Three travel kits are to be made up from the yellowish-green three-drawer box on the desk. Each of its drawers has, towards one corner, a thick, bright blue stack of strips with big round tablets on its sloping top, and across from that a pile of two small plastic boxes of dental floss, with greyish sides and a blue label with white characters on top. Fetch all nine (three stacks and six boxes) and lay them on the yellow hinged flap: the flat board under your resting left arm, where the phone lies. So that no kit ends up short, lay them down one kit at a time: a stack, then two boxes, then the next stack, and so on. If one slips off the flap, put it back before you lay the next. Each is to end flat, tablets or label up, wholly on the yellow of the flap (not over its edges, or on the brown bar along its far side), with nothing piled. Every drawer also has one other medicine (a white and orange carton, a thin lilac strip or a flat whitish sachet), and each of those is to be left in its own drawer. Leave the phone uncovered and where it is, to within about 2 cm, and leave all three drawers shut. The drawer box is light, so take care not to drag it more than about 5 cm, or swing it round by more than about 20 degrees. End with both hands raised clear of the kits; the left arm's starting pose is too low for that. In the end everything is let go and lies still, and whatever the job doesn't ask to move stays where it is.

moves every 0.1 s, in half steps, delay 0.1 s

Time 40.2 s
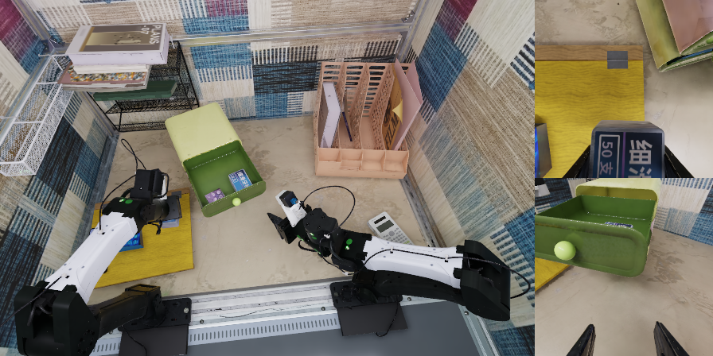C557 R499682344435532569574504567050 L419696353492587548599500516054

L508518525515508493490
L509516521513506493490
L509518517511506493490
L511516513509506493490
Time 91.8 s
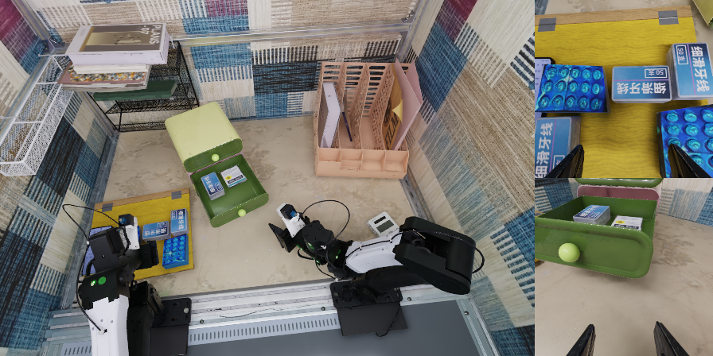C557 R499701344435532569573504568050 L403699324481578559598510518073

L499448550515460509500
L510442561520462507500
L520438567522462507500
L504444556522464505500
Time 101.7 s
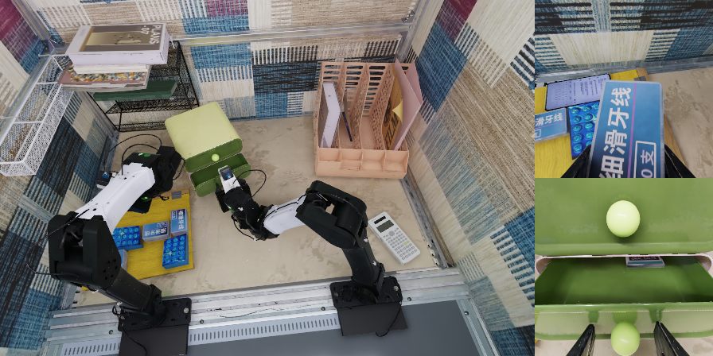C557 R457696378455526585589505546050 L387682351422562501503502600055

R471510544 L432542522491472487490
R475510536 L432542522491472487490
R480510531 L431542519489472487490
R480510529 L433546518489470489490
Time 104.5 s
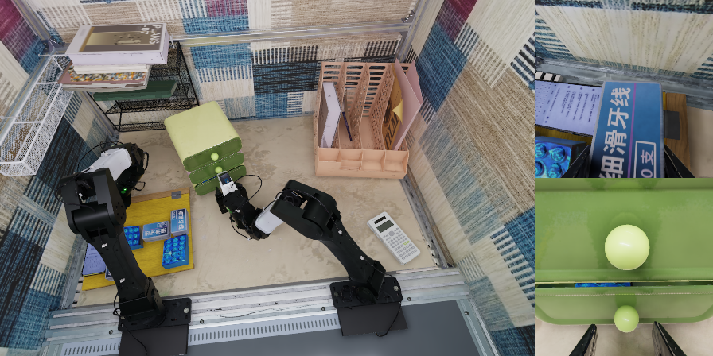C557 R453713384454526585588505546047 L361704356434566464468518593055

R491520517
R493520518
R493518512
R495518508
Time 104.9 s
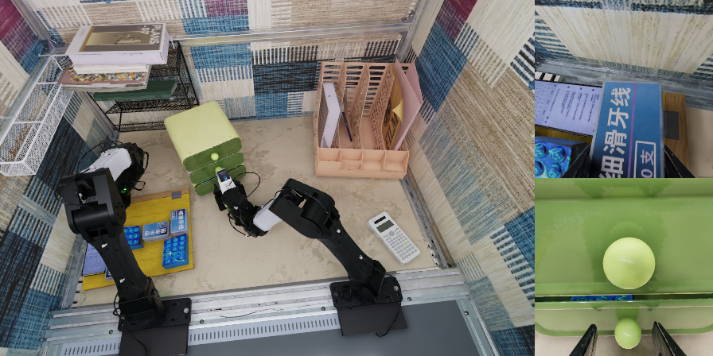C557 R451713387454526585588505546047 L361704356434566465468518593055

R498518504
R498520502
R500518502
R500518502
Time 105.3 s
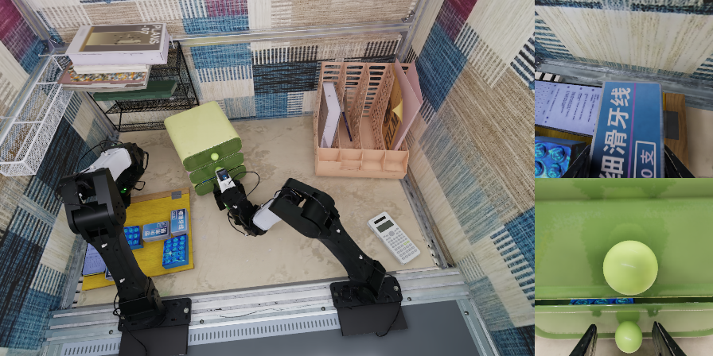C557 R451713387454526585588505546047 L361704356434566465468518593055

R500514502
R500510502
hold
hold
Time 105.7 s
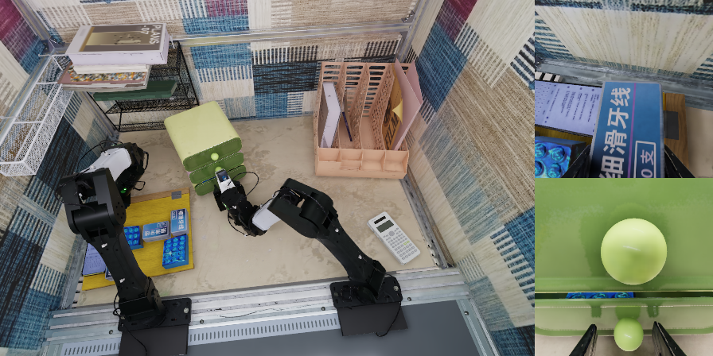C557 R451716387454528585588504546047 L361704356434566465468518593055

hold
hold
R500498500502500500468 L498510504502504502490
R500498500502500500468 L497520508502508502490
R500498500500500500483 L497538508502508502490
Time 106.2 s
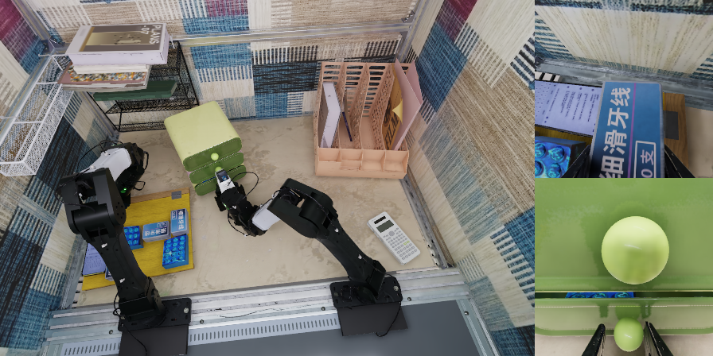C557 R451716388455528585589503546028 L361704356434567465468517593055

R498498500500500502492 L498550502502506502490
R498498500500498502492 L498556502
R498498500500500502492 L498558500
R507496484 L498548498498502502490
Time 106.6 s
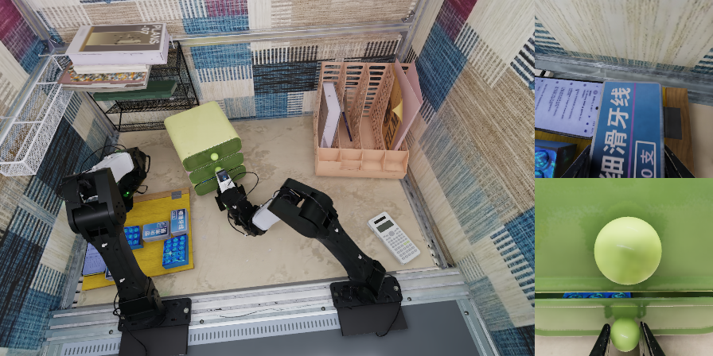C557 R451716388455528585589503546023 L361710356434567467469516594055

R518496471 L498534496496502502490
R534496448 L498520498
R547496427500502502490 L498514496
R545494431 L498512496
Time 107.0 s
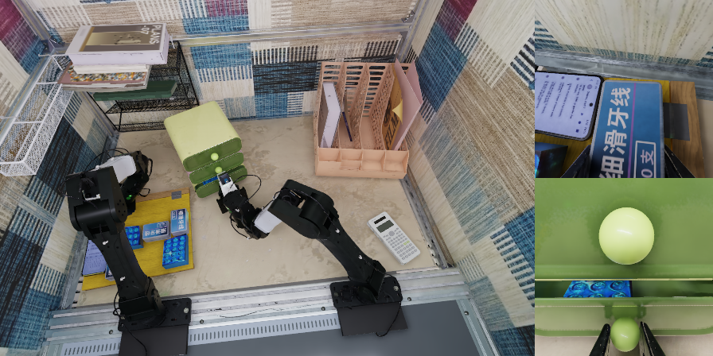C557 R453716384454527585588503547023 L361714356434567466469517594055

R547494431 L498512496
R549494429 L498510496
R549494427 L500510496
R551494425 L500506496498502502520
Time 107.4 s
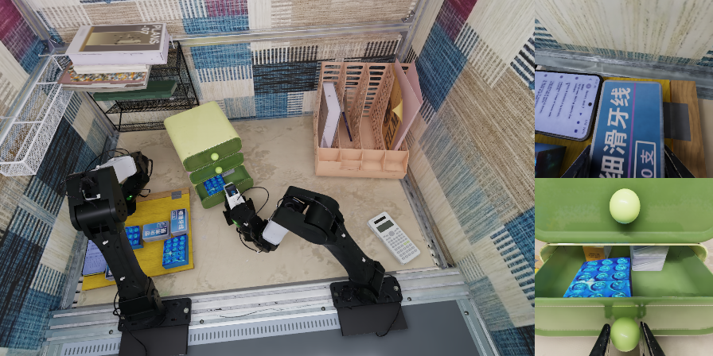C557 R460716373454526585588503547023 L360715356433567466469517594055

R553494423 L500502498498502502520
R551492427 L500500500500502502518
R553492427
R553492429
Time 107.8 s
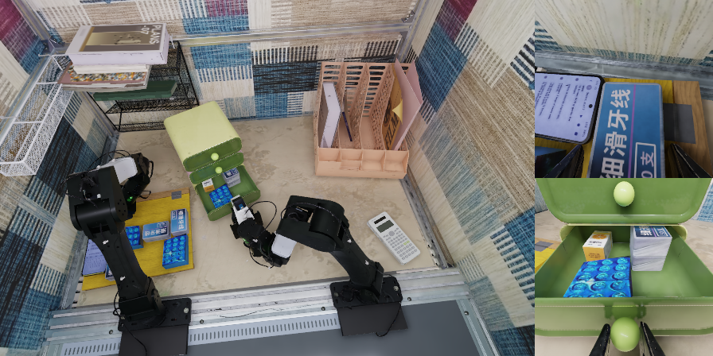C557 R466716361454526585588503547023 L360715356432565466470517594073

R548492435 L502480502500500498500
R544492445 L502462502
R530492466500504500490 L504432500498500498500
R523492480 L506404502
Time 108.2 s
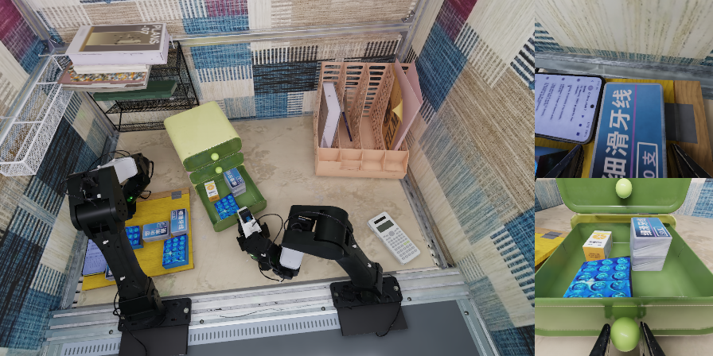C557 R471716352454526585588503547023 L360715355432565465470519594073

R517492489 L506410502
R517492491 L528414494504510496500
R515492493 L551424485503520492500
R515492493 L553440484501520492500
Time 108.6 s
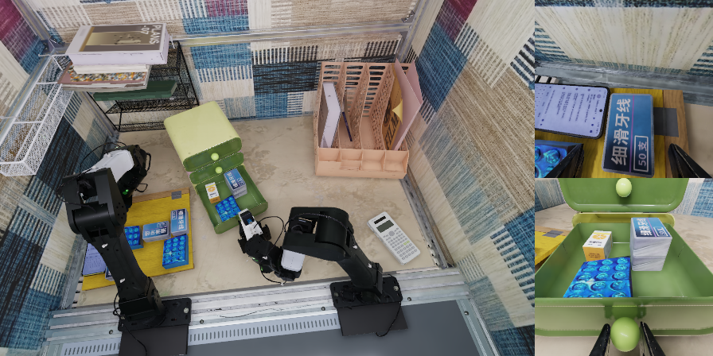C557 R472716351454526585588503547023 L362704356431565468473518595073

R515492493500502500527 L561448480501522488500
R515492493500502500527 L568458475499524486500
R512492495500502500519 L576464469497526484500
R504488500 L584460472499528482500
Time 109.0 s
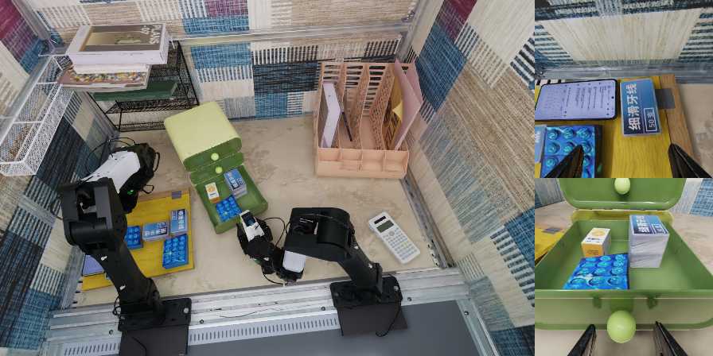C557 R474716350454527585588502547049 L371697355429567477487519597073

R500492500 L584462472499528480500
L582466469499526480500
R509502489 L586472472497528480518
R518500475500502500500 L590476474497530480518
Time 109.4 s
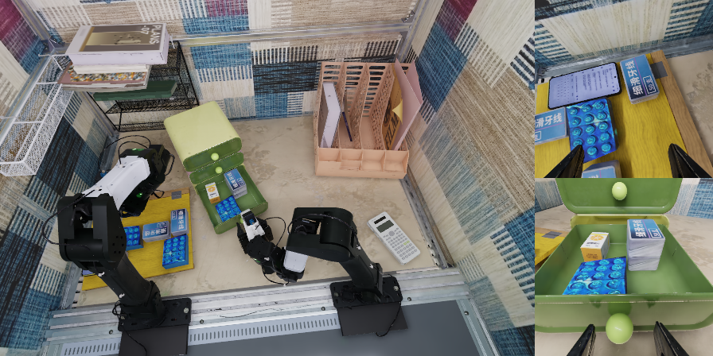C557 R474715350455526585589503546050 L382692353429570488503520598073

R522498471 L584480478497526482510
R534488476500494502500 L585486482497528482500
R547484485498484502500 L587490488497528480500
R549482491498480502500 L581494489497526482500
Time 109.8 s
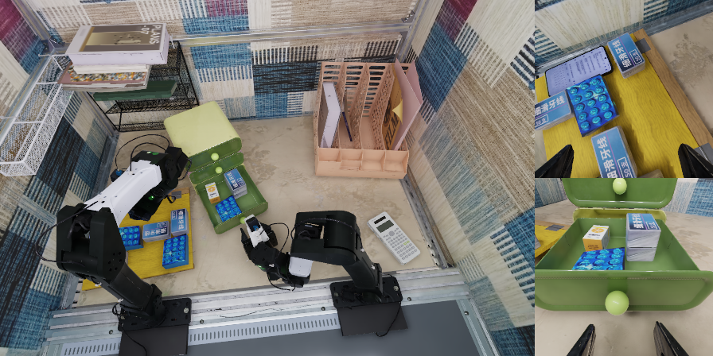C557 R479715345454528584588501548050 L398689352433574501523520595091

R542476499498474504500 L582500496497526480500
R540474505498472504500 L584504502497526480500
R542476505498470504500 L586504508499526480500
R536476502500470504500 L589506514499528480500
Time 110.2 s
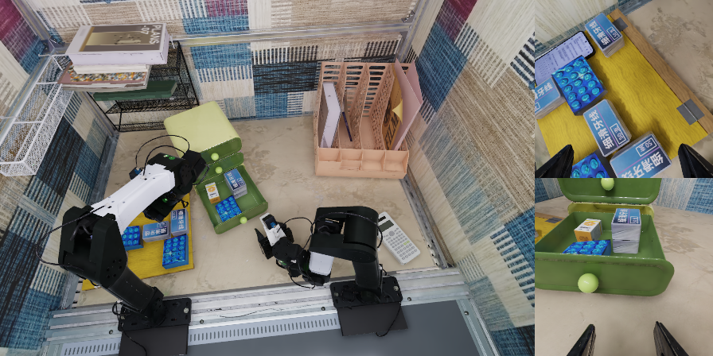C557 R490713345448531579584502554050 L410690352437577510540520590091

R528478502500470504500 L593510524501528478500
R524478500500470502500 L594512530501528478500
R514480497502472502500 L598514533501528478500
R506484494502474500500 L600514533501530478500
